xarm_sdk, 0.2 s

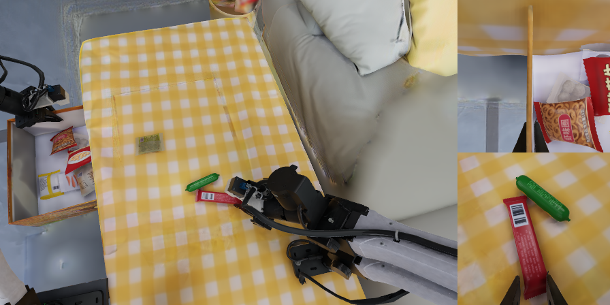R 164 -118 24, 34 57 -75, 86 -50 0, 24. L 505 352 -50, 5 -42 -91, -99 -11 0, 4. Camera 90 -17 612, 32 -15 -93, -19 -98 9
right.set_servo_cartesian([164.1, -118.3, 24.2, 179.6, -41.5, 60.0])
right.set_gripper_position(225)
left.set_servo_cartesian([504.7, 351.9, -49.7, -179.9, -25.0, -83.9])
left.set_gripper_position(34)

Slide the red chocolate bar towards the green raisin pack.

right.set_servo_cartesian([179.3, -101.8, 10.3, 180.0, -43.5, 52.0])
right.set_gripper_position(219)
left.set_servo_cartesian([504.5, 351.7, -49.5, -179.7, -24.9, -84.0])
left.set_gripper_position(0)
